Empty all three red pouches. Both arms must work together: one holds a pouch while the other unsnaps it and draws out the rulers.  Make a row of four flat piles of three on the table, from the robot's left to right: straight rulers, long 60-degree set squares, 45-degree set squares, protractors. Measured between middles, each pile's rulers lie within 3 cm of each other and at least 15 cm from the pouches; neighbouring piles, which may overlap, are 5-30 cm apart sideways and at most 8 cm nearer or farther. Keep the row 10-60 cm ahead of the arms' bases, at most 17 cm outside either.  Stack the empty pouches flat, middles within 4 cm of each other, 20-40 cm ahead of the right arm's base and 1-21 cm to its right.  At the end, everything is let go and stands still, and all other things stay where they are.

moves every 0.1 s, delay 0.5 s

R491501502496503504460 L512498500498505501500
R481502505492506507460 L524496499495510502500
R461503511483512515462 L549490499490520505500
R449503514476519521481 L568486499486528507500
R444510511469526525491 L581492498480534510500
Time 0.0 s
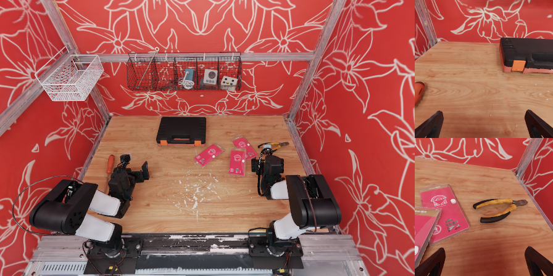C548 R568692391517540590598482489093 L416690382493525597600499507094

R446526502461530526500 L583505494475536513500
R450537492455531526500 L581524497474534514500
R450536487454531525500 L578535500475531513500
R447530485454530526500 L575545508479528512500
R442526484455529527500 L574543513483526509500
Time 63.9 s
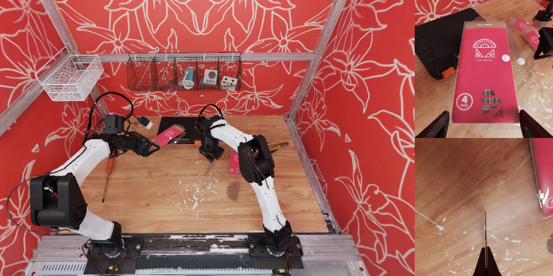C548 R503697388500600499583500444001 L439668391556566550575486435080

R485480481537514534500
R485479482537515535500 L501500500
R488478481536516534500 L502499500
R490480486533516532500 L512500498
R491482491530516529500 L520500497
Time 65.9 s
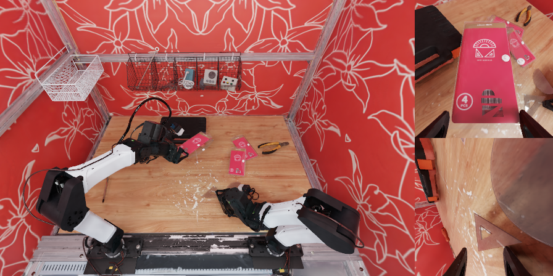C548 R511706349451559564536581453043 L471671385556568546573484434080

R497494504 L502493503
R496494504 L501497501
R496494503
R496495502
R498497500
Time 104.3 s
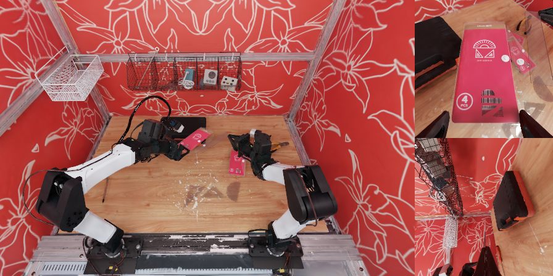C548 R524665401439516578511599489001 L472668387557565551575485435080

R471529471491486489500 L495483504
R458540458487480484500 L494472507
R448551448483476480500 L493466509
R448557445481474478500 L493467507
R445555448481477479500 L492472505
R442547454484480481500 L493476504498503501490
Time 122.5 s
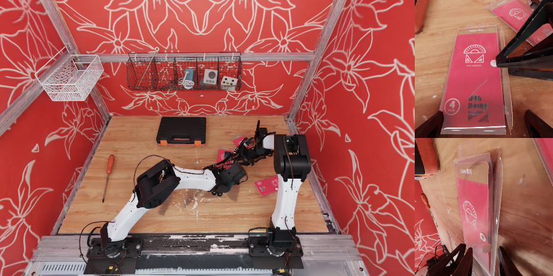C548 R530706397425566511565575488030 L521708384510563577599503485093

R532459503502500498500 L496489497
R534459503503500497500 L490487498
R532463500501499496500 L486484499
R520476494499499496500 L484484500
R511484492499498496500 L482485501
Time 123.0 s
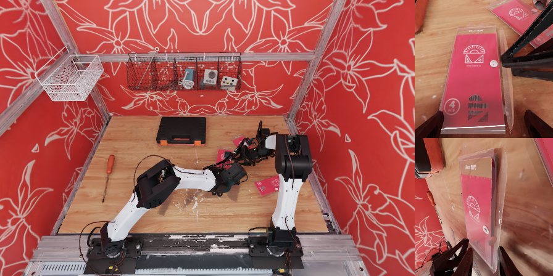C548 R532704396422562510561578488030 L521708384510563577599503485093

R506492491498499496500 L484485502501498502500
R505492494499499496500 L484486502502497503500
R505492497500500496500 L485486503502497504500
R505492498500500496500 L485485503502497504500
R504493499501500496500 L485486503502497504500
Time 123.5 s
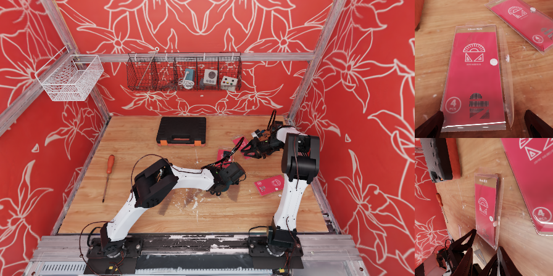C548 R543693399422561513560579490030 L521708383513565575598500482093

R504494500501500496500 L485486503502497504500
R504498500501500496500 L486486503502497503500
R503502501 L491486504503497502500
R502504500 L498484505505498499500
R501503500 L505479506506498496500
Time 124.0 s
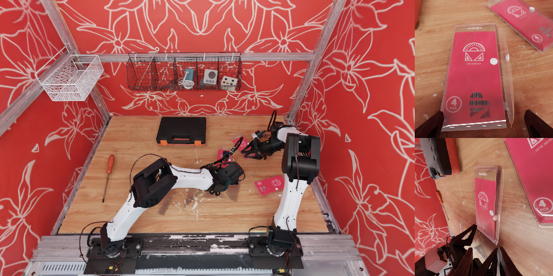C548 R543692397421561511560579489030 L521708383514566574598499482093

L507480506506499495500
L507483506505499495500
L507488504504500496500
L506493503503500497500
L505497501
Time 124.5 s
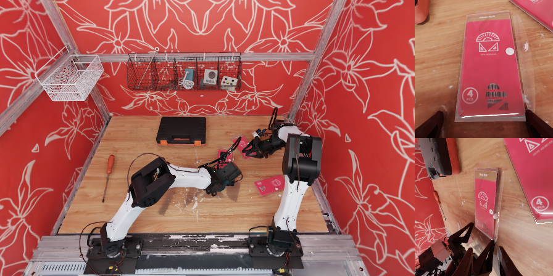C548 R544691397424564512563577490030 L515709382508569572598506483093

L504498500
L503500500
hold
hold
L501504499
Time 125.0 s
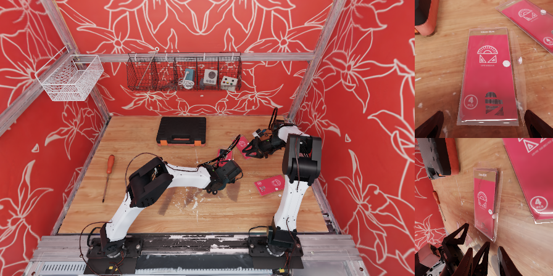C548 R544691397424564512563577490030 L516705384509565575599503485093

L501507499499501500500
L501512499
L500517498499502501500
L500521497498502502500
L498525496498502503500
L496526496497502503500
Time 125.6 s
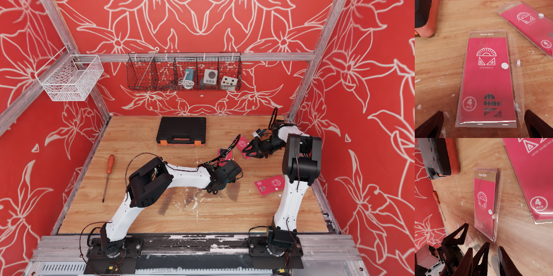C548 R544691398424564512563577491030 L516704384510565576599502485093

L495527495497501504500
L495526495496501504500
L496525495496501504500
L495525495496501504500
L495525495496501504500
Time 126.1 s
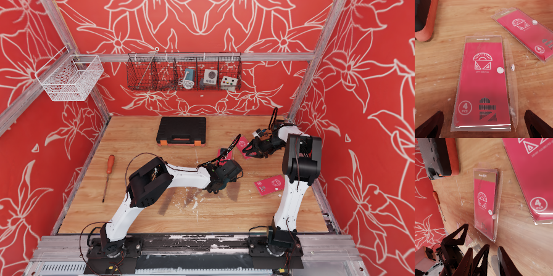C548 R544691398424564512563577491030 L518703385513562577599500484093

L495523495496501504500
L497517496497501503500
L499508498
L500502499
L499502499
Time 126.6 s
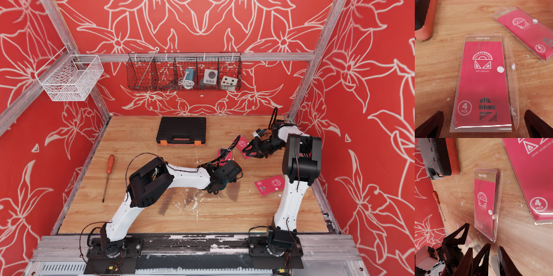C548 R544691398424564512563577491030 L518705385512563577599500484093

hold
hold
hold
hold
hold
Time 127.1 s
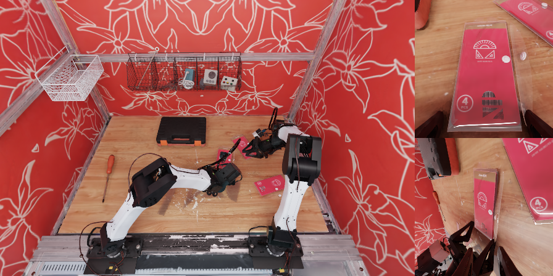C548 R544691398424564512563577491030 L517709384511565575599502484093

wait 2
L500501499499500501488
L500501499499500501488
L498501499499500501493
L498501500
L499500500500500501488
L499500500500500501488
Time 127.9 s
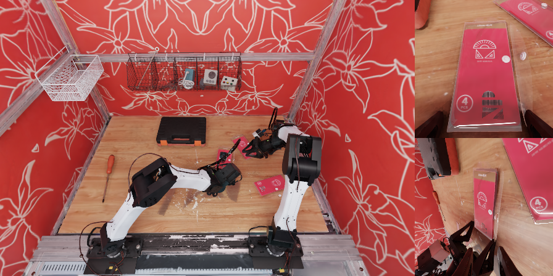C548 R544691398424564512563577491030 L517710384512565575599502483090

R499500500 L500499499500500501489
R499499500 L499499500500500501490
R499493500 L499493500500500500460
R499487500 L498487501500500500460
R488475500499504499500 L489475501500504500460
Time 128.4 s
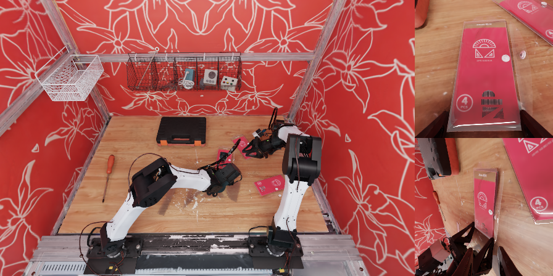C548 R544691398424564512563577491030 L517710384512565575599502483080

R478463501499508497500 L480463501499507499490
R462450502499513495500 L465451503499513497490
R451443502500517492500 L459442509500516493490
R448444503498521490500 L458435513502518490490
R451449506497525490500 L466428515504520487490
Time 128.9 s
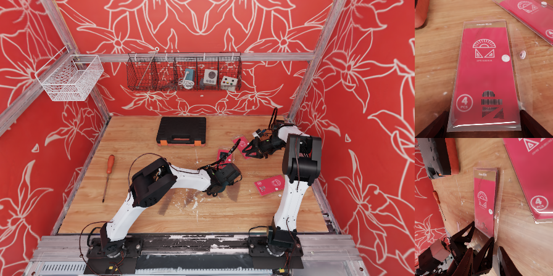C548 R544691397424564511563577489030 L517710383512565575598502483080

R454453509496528490500 L471428513505522486490
R456450513498530490500 L471431511506523486490
R456444515500531490500 L468435508505524488490
R457441513501531490500 L465438506504524490490
R463451513500530491500 L470443503504523491490
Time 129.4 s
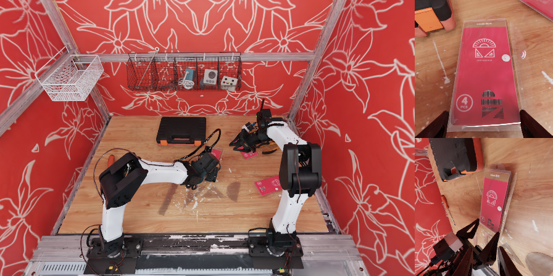C548 R525674394429568516566573481030 L496700382519573565595503469080

R468468514498528491500 L474449501504522492490
R479500518495523491500 L490457499506518493490
R487519520496519492500 L501462500508514493490
R495523519498514494500 L508466502509510493490
R497515519501511496500 L510467504510507493490
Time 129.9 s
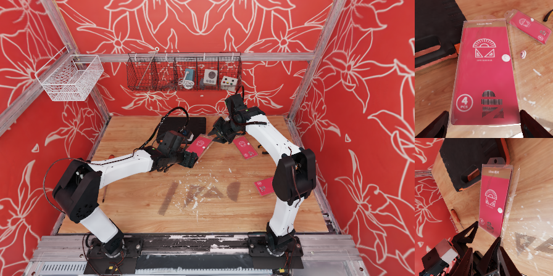C548 R500655394441575529566566464030 L477680387540572557586491451080

R498503516504508498500 L509466508511504493490
R498497514506506499500 L508465510512502493490
R498492512506505500500 L508465511512501493490
R499492511506504500500 L507468511511501494490
R500492510506504500500 L506475510509500495490
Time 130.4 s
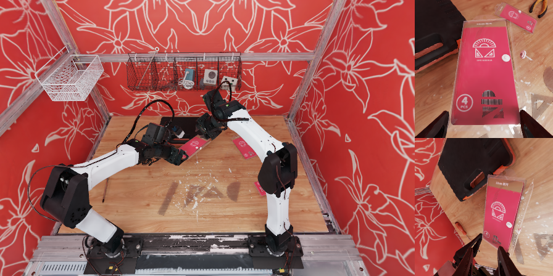C548 R490657397452582532563557448030 L470677385550574546578486439080

R500492510506504499500 L503487507505500497490
R500493509505504499500 L501497503
R500494506504502500500
R500494504503501500500 L499502501
R500495503 L499502500
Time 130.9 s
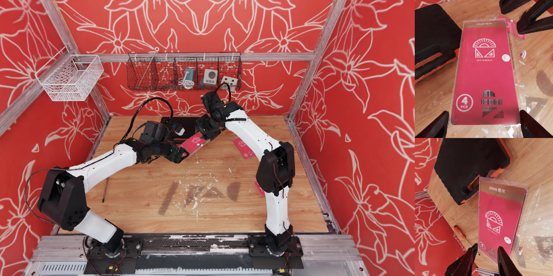C548 R489659399454582533563557446030 L472669386554567550575487436080

R500496501 L499502500
R500497500 L499502500
L499502500
L499502500
L499502500
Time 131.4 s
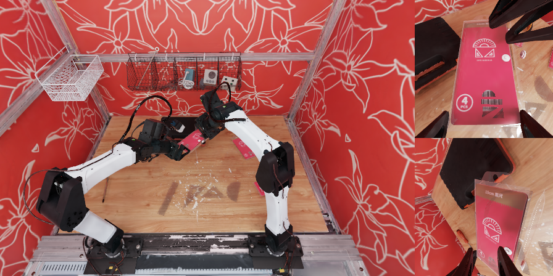C548 R489658401456581538562558447030 L472667387555566551575487435080

L500502500
L500502500
R501503498 L500502500
R502507497 L500502500
R504509495501499500500
R506511493 L500502500
R508504491 L500502500
R509493492504499502500 L500502500
R510490492504499502500
R510492492503499501500
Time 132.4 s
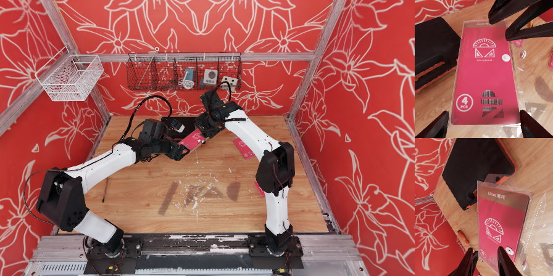C548 R489658401456581538561559447030 L472667387555566551575487435080

R508494493503499501500
R507495495
R506495496
R505495497
R505495497
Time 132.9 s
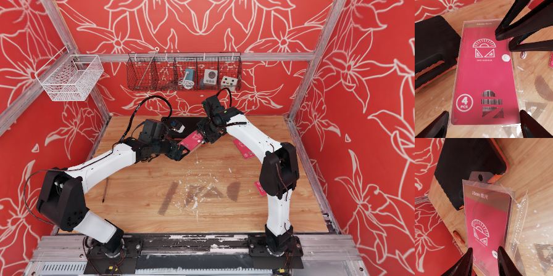C548 R491662398456582538562558447030 L472668387555566551575487435080

R505494497
R504494498
R503495499
hold
R500502500
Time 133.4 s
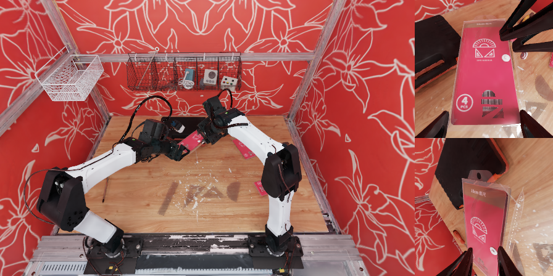C548 R491662397456581538562558448030 L472668387555566551575487435080

R500503500
R500502500
R500502500
hold
hold
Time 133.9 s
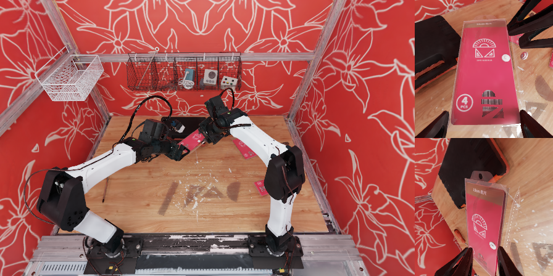C548 R493660397455580540562560449030 L472668387555566551575487435080

R500501500499500500511
R500501500499500500511
R500501500499500500506
hold
hold
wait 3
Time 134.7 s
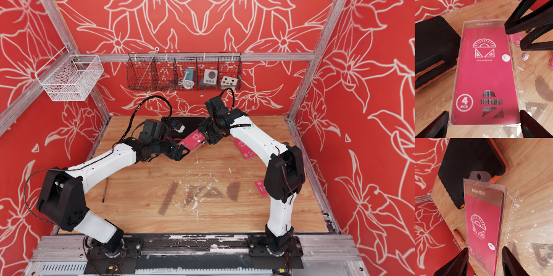C548 R493660397455580540562560449040 L472668387555566551575487435080

hold
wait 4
R499502501
R499502501
R498496502
R497489503
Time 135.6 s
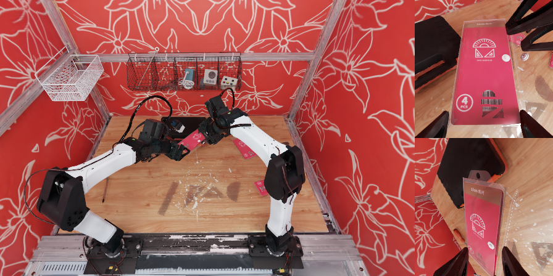C548 R493660397455580539562560449040 L472668387555566551575487435080

R497479502
R498475500
R510483488499500499489
R521493478498500498490
R530501469497500498494
R534494467
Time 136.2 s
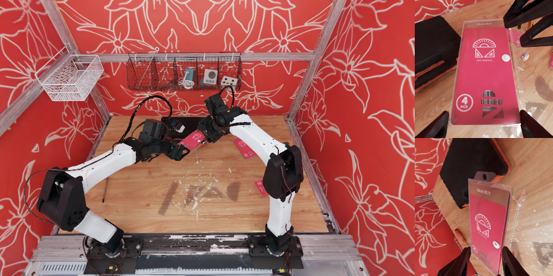C548 R492657398455580540562560449040 L472668387555566551575487435080

R524487475
R513487484503498501500
R504493491
R502500494
R502501494
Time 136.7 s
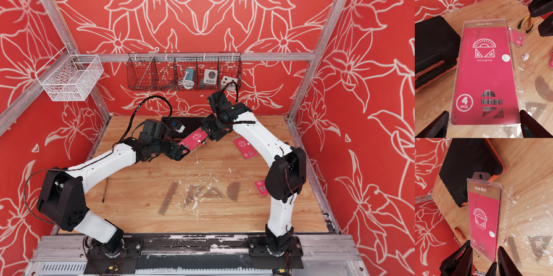C548 R497654394456582538562558447030 L472668387555566551575487435080

R502501494
R502500495
R502497496
R501494497
R500496498
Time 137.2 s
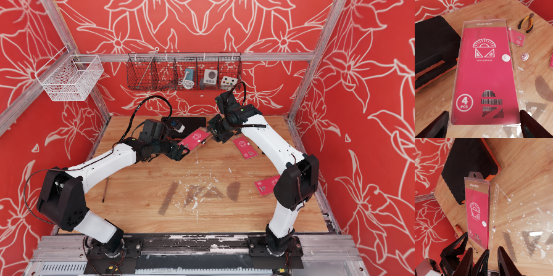C548 R501651390455580540561560449030 L472668387555566551575487435080

R500498500
hold
R499502501
R499502501
hold
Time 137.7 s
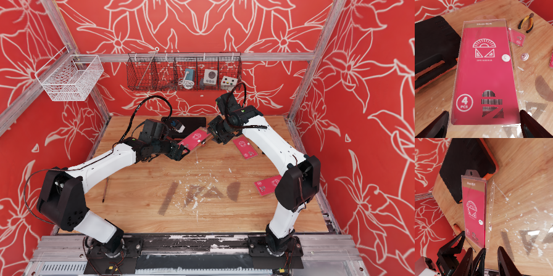C548 R502651389455580539562560449030 L472668387555566551575487435080

R499502501
R499502501
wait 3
R503502498500501501500 L500497500505500505490
R506502495501501502500 L500495499509500510490
R508506493506500508524 L500489499518501520490
R509502494513501514524 L501482497525502528490
R506499499521501522513 L500477497529501532490
R498494507526501527500 L496474498531500533490
R493493512529500530500 L492476500529498531490
R490490516531500531500 L490478502527497528490
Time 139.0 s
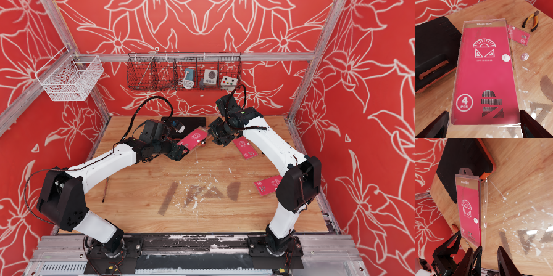C548 R503654388455581538562558448035 L472668387551567554577494436080

R490486516532500532500 L489482503521496520490
R491481515533500533500 L489486503515496514490
R492473514531500531500 L488493502505497504490
R493467513529500527500 L490500500497498496490
R493464512523500520500 L491508500485499483490
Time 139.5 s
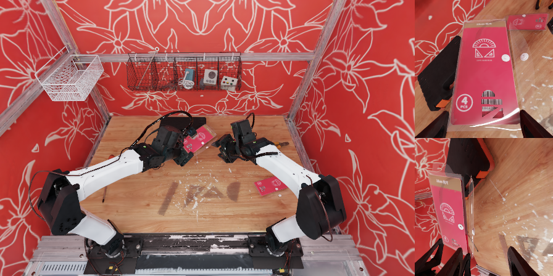C548 R508667382441564549548577457053 L477664384531562572566540436080

R495467509517500514500 L491514499475499472490
R497470506512500510500 L493518498468500464490
R499480504508500507500 L499519494464502459490
R499489503504500504500 L507516490469504464490
R500493502503500503500 L511515487474505471490
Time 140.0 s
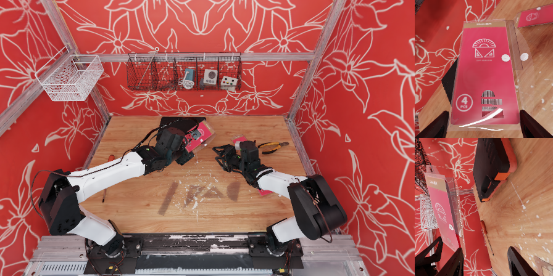C548 R507673384428531562522595478053 L476661386524557578562553442080

R495497506 L513512485482505482490
R490500510 L512509486488505489490
R482503517 L508508488492504494490
R475498524 L505509491494503497490
R476491522503500501500 L502509492495502498490
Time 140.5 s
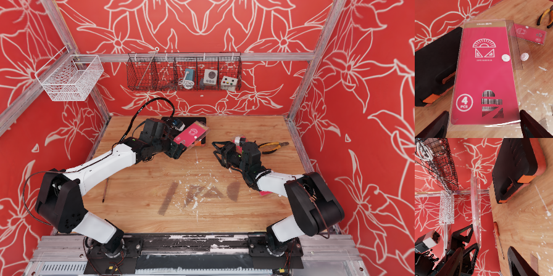C548 R506666386426517565513599489053 L469666391545565561578505438080

R482489517503501501500 L501509493495501499490
R491490511503502501500 L500509494496501500490
R495491507502502501500 L499508495497501500490
R496493505 L499507496
R497493505 L499504498
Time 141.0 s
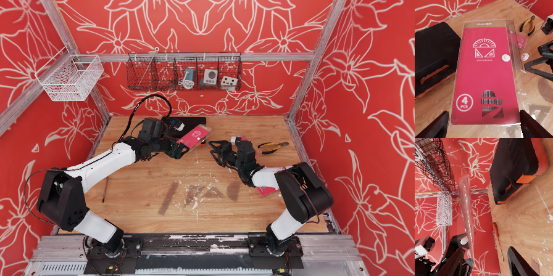C548 R501670390425518563513598487053 L472666388555565553575490435080

R496493505
R496493504
R497494503
R499497502
hold
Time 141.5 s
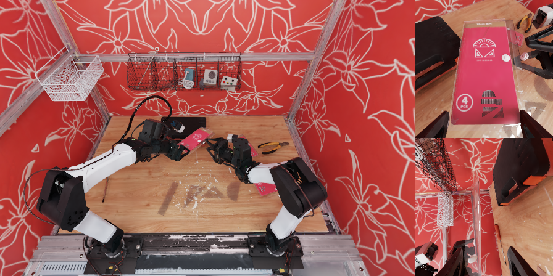C548 R499669392425517564512599488053 L472668387556566550574487434080

hold
hold
hold
hold
hold
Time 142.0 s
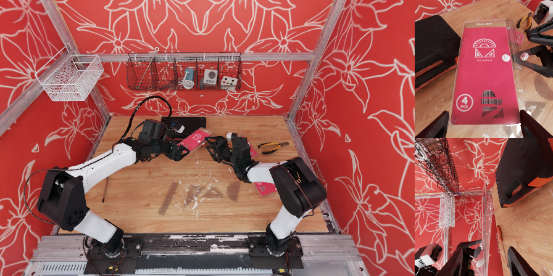C548 R498667394425515565512599490053 L472668387556566550574486434080

hold
hold
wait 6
R501506499
R502511497
R505522495
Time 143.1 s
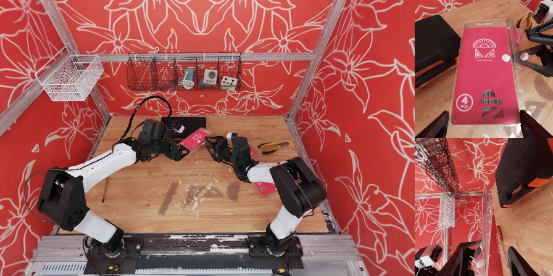C548 R498667394425516565512599489053 L472668387556566550574486434080

R509530491501501500500
R510526491
R510515493
R517494497503500502500 L501498500
R525485499503500501500 L501497501
R530478508502500501495 L501497501
R528473514502498500495 L501497501
R518478520502497500494 L501497501
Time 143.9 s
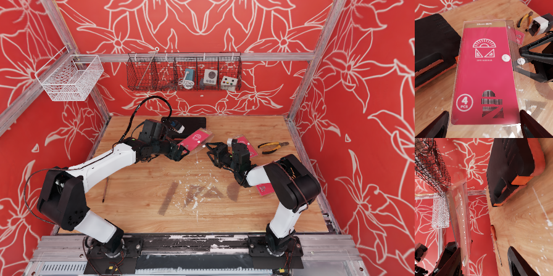C548 R499676392426518564513598487053 L472669387556567550574486435080

R508484523501496499494 L501497501
R497495517500496499494 L501498500
R491506513498496498494
R492511505498497498494
R494509502499498498494
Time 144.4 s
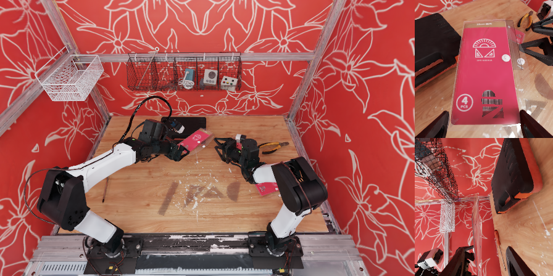C548 R510669399428514568510599489048 L472669387556567550574486435080

R496504499500498498494
R496501498501498499494
R497501498501498499494
R497502498501498499494
R497502498501498499494
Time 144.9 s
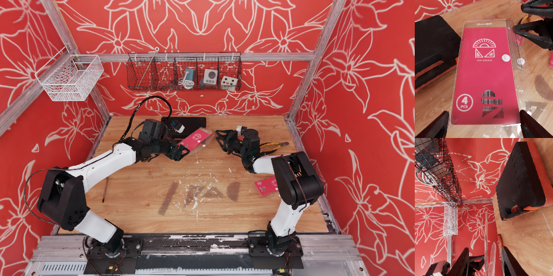C548 R509667405427515567510599489038 L472668387556566550574487435080

R497502498501499499494
R498501498501499499494
R499500499501499499494
R501500500500500500494
R501500500500500500495
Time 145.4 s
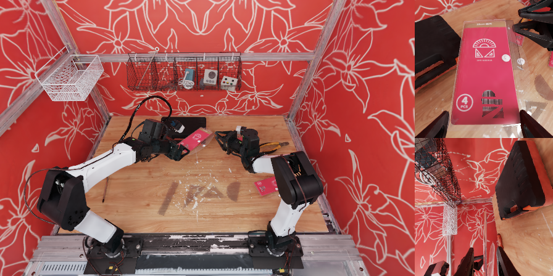C548 R509667405427515566510599489027 L472668387556566550574487435080

hold
hold
hold
hold
R500500501
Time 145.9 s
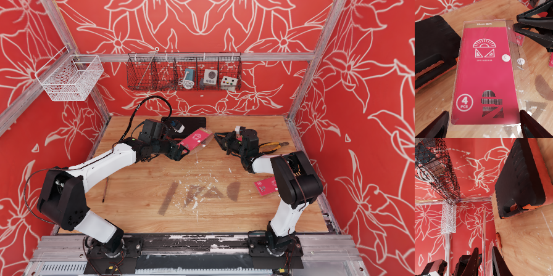C548 R508668404426515565511599490016 L472668387556566550574487435080

R498500502
R496500505
R494499507
R494498507
R494498505
R497499503
R498500502
R498501502
R498501502
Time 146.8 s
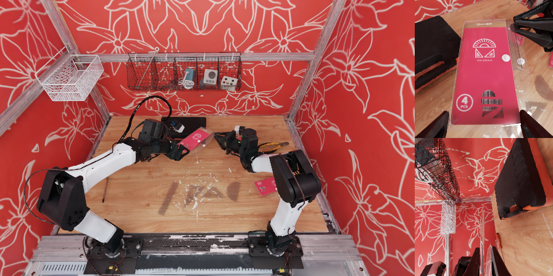C548 R507668406426515565511599490015 L472668387556566550574487435080

R498500502
R499500502
hold
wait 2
R500501500499500500495
R500500500499500500495
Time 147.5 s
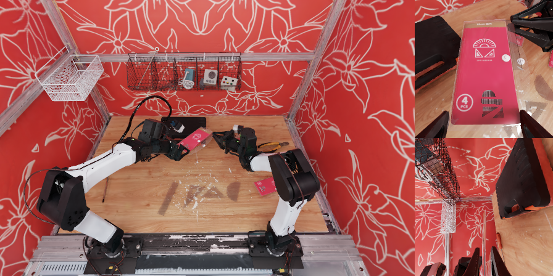C548 R506667406425515565511599491015 L472668387556566550574487435080

R500500500500500500495
R500499500500500500495
R500499499500500500495
hold
hold
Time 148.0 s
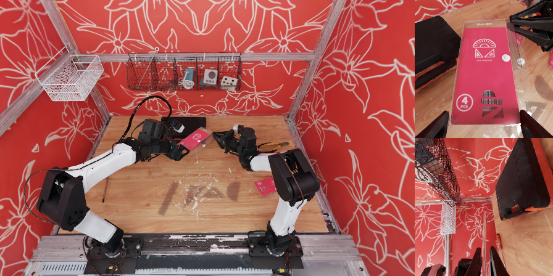C548 R506668407426515565512599490011 L472668387556566550574487435080

hold
hold
hold
hold
hold
